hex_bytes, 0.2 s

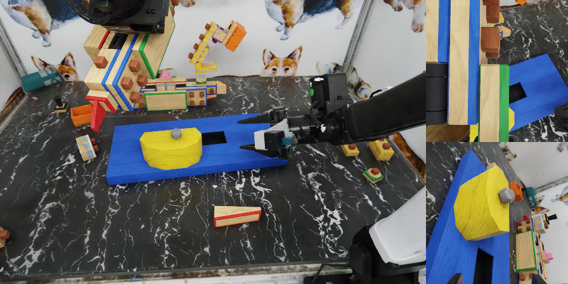R 68 379 446, -94 29 20, -15 -83 53, 49. L -92 150 443, 21 65 73, 97 -5 -24, 16. Camera 505, 0 67 74, 100 0 0

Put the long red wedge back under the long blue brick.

8236EC7C58F1747A19762800800800800800800FFF
